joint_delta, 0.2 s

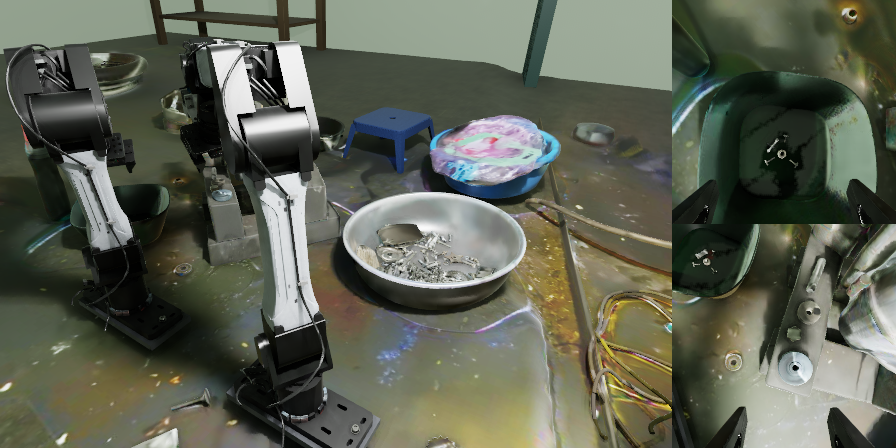R joints 58 97 91 -51 -2 -10, 229 178 241, 26 48 -84, 92 -39 6, 54. L joints 61 72 53 -37 5 5, 172 466 176, 34 44 -83, 80 -59 1, 88. Camera -295 -432 565, 73 45 -52, 53 -85 0

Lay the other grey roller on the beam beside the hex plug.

done
